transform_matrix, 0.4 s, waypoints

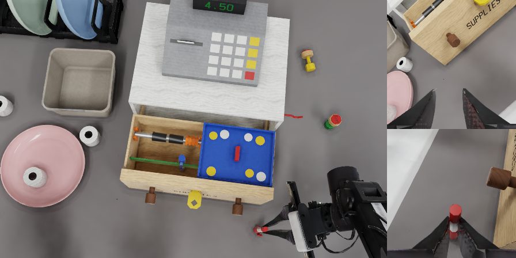R 186 -169 79, -20 75 -63, 97 25 0, 9. L 92 141 173, 79 -16 -59, -49 -74 -46, 26. Camera 160 5 907, 28 0 -96, 6 -100 2
right matrix: -0.159 0.967 -0.198 0.186 0.606 0.254 0.754 -0.169 0.779 0.000 -0.626 0.079; gripper: 0.009
left matrix: 0.366 -0.492 0.790 0.092 -0.657 -0.737 -0.155 0.141 0.659 -0.462 -0.593 0.173; gripper: 0.026

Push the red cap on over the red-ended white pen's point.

right matrix: -0.122 0.969 -0.216 0.190 0.626 0.244 0.741 -0.169 0.771 -0.045 -0.636 0.103; gripper: 0.000
left matrix: 0.316 -0.498 0.808 0.104 -0.656 -0.730 -0.193 0.141 0.685 -0.469 -0.557 0.181
